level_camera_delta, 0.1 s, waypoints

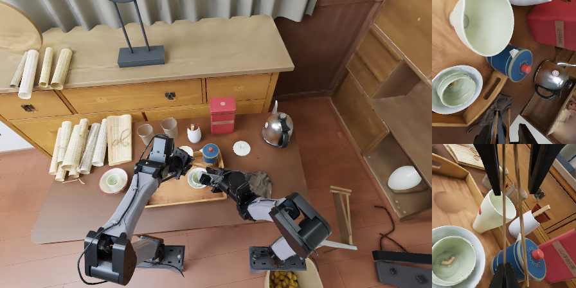R -30 837 411, -66 24 71, 43 -65 63, 2. L -101 783 419, 47 74 48, 41 -67 62, 29. Camera 968, 0 84 54, 100 0 0

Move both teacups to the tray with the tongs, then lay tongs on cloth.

R498500500500499501498 L500499500501500501484
